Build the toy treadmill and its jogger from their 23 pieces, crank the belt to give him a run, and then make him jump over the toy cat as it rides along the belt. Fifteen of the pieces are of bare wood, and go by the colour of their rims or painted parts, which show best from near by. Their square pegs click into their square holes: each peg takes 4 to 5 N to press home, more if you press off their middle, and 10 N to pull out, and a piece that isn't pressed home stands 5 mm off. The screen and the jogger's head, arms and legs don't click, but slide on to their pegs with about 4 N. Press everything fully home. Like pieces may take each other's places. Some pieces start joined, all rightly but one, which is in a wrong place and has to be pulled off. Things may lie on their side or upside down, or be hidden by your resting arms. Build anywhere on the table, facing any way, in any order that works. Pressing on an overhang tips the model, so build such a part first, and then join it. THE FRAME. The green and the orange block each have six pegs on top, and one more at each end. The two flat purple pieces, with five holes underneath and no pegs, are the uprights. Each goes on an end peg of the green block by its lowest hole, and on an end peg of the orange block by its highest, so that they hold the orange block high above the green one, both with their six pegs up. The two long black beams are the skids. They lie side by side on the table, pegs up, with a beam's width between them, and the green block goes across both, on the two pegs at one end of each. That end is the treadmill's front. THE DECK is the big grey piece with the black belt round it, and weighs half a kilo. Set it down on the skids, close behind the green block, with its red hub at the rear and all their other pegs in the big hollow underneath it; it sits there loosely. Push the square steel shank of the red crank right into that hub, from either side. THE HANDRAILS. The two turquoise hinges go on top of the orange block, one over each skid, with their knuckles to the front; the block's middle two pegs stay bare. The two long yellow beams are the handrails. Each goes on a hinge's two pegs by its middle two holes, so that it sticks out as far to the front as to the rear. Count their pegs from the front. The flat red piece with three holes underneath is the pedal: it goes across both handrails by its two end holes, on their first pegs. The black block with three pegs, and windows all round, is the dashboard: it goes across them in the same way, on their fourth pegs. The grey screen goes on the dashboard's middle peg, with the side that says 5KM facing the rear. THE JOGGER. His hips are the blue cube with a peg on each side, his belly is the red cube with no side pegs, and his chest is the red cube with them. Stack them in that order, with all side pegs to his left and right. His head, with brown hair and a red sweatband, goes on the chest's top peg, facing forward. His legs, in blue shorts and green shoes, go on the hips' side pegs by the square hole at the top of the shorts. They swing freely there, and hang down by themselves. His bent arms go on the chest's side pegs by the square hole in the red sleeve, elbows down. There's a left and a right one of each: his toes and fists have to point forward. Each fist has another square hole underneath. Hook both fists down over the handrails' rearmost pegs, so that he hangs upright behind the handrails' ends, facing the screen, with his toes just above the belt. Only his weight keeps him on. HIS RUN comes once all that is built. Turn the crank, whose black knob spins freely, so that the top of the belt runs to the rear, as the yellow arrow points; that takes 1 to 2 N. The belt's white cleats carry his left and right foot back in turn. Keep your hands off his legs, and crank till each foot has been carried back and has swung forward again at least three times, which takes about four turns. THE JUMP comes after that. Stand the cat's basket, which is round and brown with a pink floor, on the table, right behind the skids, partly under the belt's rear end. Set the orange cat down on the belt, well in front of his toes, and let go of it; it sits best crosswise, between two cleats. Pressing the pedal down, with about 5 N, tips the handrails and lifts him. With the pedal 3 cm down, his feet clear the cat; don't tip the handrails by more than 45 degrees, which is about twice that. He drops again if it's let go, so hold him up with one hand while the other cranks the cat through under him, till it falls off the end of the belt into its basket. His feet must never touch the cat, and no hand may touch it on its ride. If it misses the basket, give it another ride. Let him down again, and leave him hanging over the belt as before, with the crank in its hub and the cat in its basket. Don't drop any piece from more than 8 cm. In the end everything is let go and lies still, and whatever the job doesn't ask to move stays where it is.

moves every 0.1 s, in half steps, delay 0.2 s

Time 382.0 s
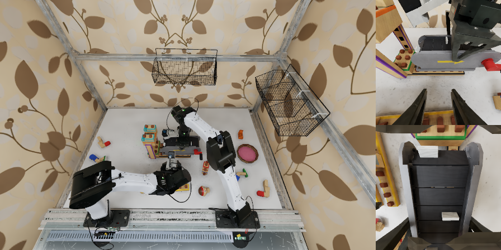C551 R487695367484599497500503600082 L476694340501549587600500498047

R500462503505500506490
R500462503505500506490
R500462503505500506490
R500462503505502506490
R500462503505502506490
R500464503505500506490
R500464503505500506490
R492472501507500505490
R484478501505500503490
R483484503505500503490
R483484503505500503490
R480488503505500503490
R478492504505500503490
R478498504
R478502504
R478506504
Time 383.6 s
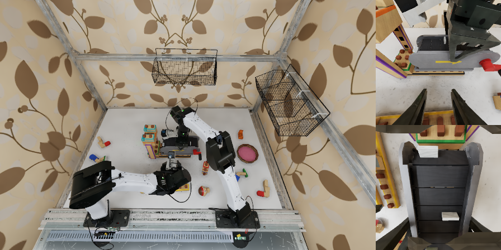C551 R485695367484599498500502600082 L476694340501549587600500498047

R483506503
R488504504
R490502503
R493498503
